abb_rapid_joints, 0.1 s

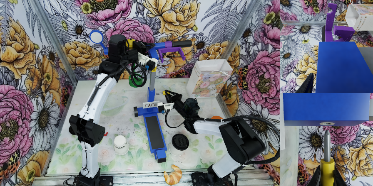R joints 22 95 39 55 -8 -91, 429 -105 209, 86 50 0, 0 1 100, 20. L joints -22 117 136 -22 38 91, 477 -4 475, 50 -87 -4, -3 3 -100, 43. Camera -109 72 860, 64 -2 -77, -3 -100 0
T_ROB_R: MoveAbsJ [21.7,95.0,39.4,55.4,-8.2,-90.5], vmax, fine, tool0;
T_ROB_R: g_MoveTo 19.7;
T_ROB_L: MoveAbsJ [-22.4,117.0,136.3,-22.2,37.5,91.3], vmax, fine, tool0;
T_ROB_L: g_MoveTo 42.8;

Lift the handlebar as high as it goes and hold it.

T_ROB_R: g_MoveTo 6.9;
T_ROB_L: MoveAbsJ [-22.2,115.9,136.4,-17.2,39.1,90.2], vmax, fine, tool0;
T_ROB_L: g_MoveTo 41.6;
